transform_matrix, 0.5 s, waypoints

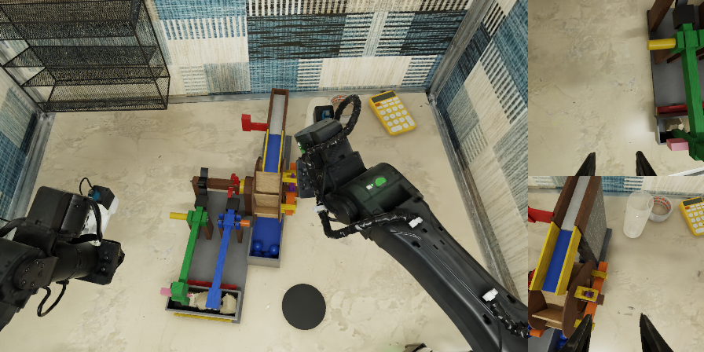R 361 -160 240, 66 1 -75, 3 -100 1, 43. L 228 231 186, 33 -9 -94, -26 -96 0, 36. Camera 19 -46 827, 49 -2 -87, -5 -100 -1
right matrix: 0.750 0.029 0.661 0.361 0.031 -0.999 0.010 -0.160 0.661 0.013 -0.750 0.240; gripper: 0.043
left matrix: 0.908 -0.263 0.326 0.228 -0.246 -0.965 -0.092 0.231 0.338 0.003 -0.941 0.186; gripper: 0.036

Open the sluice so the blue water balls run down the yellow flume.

right matrix: 0.829 0.172 0.532 0.312 0.142 -0.985 0.096 -0.219 0.541 -0.004 -0.841 0.218; gripper: 0.044
left matrix: 0.908 -0.262 0.326 0.228 -0.246 -0.965 -0.091 0.231 0.338 0.003 -0.941 0.186
